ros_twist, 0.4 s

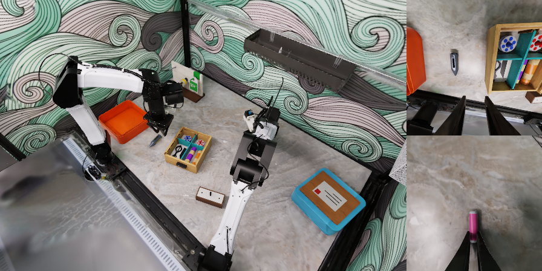R 524 -57 14, 25 52 -82, 90 -44 0, 12. L 216 180 123, -4 -2 -100, 30 -95 0, 35. Camera -96 -360 821, 46 44 -77, 69 -72 0

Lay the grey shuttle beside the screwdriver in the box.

right_twist: {linear: {x: -0.004, y: -0.003, z: -0.002}, angular: {x: -0.01, y: 0.02, z: 0.00}}
right_gripper: {position: 0.004}
left_twist: {linear: {x: -0.004, y: 0.075, z: -0.073}, angular: {x: 0.00, y: -0.15, z: -0.09}}
left_gripper: {position: 0.042}
